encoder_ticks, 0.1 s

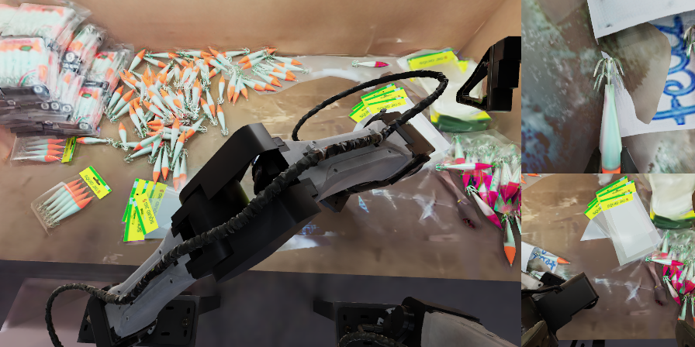R joints -12 77 97 -84 -5 -11, 273 -274 311, 45 -1 -89, 0 -100 1, 93. L joints -59 140 115 -76 -18 -117, 262 -104 19, 16 32 -93, 84 -54 -4, 14. Camera 56 -1 549, 42 4 -91, 4 -100 -2
1915,2923,3154,1093,1992,1926,93,1381,3642,3353,1180,1845,712,14

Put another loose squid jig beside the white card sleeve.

1915,2923,3154,1093,1992,1926,93,1392,3625,3326,1211,1842,723,10
